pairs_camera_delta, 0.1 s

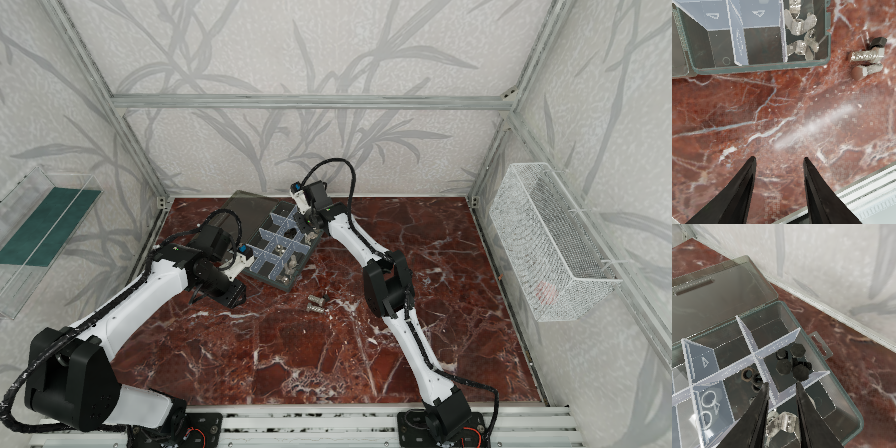R -109 -21 1072, -43 0 90, 80 -47 38, 26. L -259 185 846, 18 46 87, 87 34 -37, 45. Camera 888, 0 -64 -77

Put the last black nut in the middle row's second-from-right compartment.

R: position x=+32 y=-24 z=-59 rotation rx=+2.4 ry=-1.9 rz=-0.9 grip=+3 | L: position x=+39 y=-14 z=+9 rotation rx=+0.7 ry=-0.8 rz=-0.1 grip=+1
